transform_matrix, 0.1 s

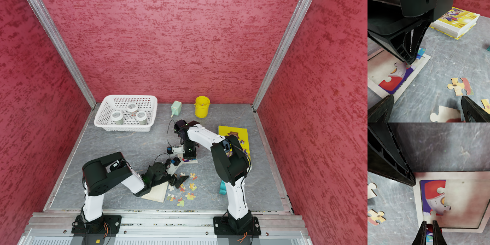R 314 -100 35, -3 -2 -100, 100 5 -3, 8. L 248 -63 19, 49 -77 -41, -83 -55 5, 93. Camera -118 -66 866, 63 0 -78, 1 -100 1
right matrix: -0.050 0.998 -0.031 0.314 0.999 0.049 -0.021 -0.100 -0.020 -0.032 -0.999 0.035; gripper: 0.008
left matrix: 0.267 -0.833 0.485 0.248 -0.316 -0.551 -0.772 -0.063 0.910 0.053 -0.411 0.019; gripper: 0.093

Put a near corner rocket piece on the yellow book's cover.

right matrix: -0.042 0.999 -0.029 0.316 0.999 0.041 -0.020 -0.102 -0.019 -0.030 -0.999 0.037; gripper: 0.001
left matrix: 0.288 -0.836 0.467 0.245 -0.337 -0.545 -0.768 -0.062 0.896 0.064 -0.439 0.010
